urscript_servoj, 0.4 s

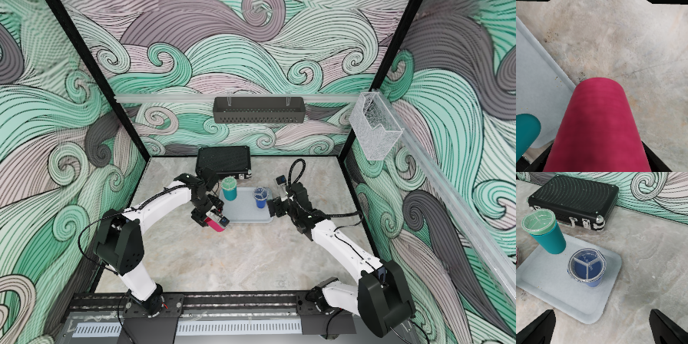R joints 24 71 45 -10 0 0, 342 -148 182, 74 33 -58, 41 -91 0, 88. L joints -29 101 80 -63 7 99, 294 117 118, 4 -16 -99, -78 61 -13, 74. Camera -122 -56 898, 64 -2 -77, -1 -100 1
servoj([0.4228, 1.2457, 0.7798, -0.1682, -0.0018, 0.0016]) # right
rq_move(11) # right
servoj([-0.4992, 1.7574, 1.3989, -1.0983, 0.1252, 1.7345]) # left
rq_move(52) # left

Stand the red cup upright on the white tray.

rq_move(9) # right
servoj([-0.6290, 1.9344, 1.5893, -1.1013, -0.1699, 1.8071]) # left
rq_move(81) # left
